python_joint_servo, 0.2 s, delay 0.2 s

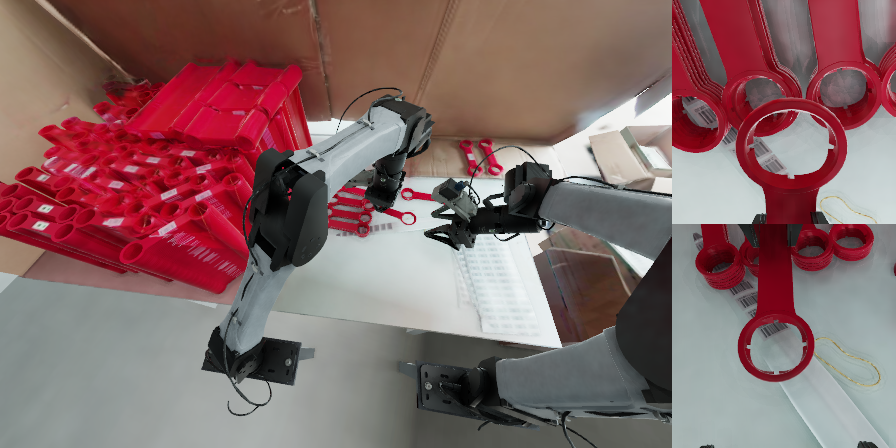R joints -10 101 58 -38 -49 -74, 334 -161 67, 23 73 -64, 93 -35 -7, 62. L joints -35 137 128 -83 0 -106, 374 -34 72, -3 2 -100, 94 -33 -3, 20. Camera 43 2 551, 48 13 -87, 13 -99 -8
right.servo_j([-0.180, 1.761, 1.006, -0.670, -0.863, -1.295])
right.gripper.move(0.062)
left.servo_j([-0.617, 2.393, 2.242, -1.448, 0.005, -1.848])
left.gripper.move(0.020)

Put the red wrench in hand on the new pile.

right.servo_j([-0.172, 1.706, 1.020, -0.672, -0.909, -1.279])
right.gripper.move(0.061)
left.servo_j([-0.627, 2.406, 2.284, -1.454, -0.007, -1.849])
left.gripper.move(0.016)
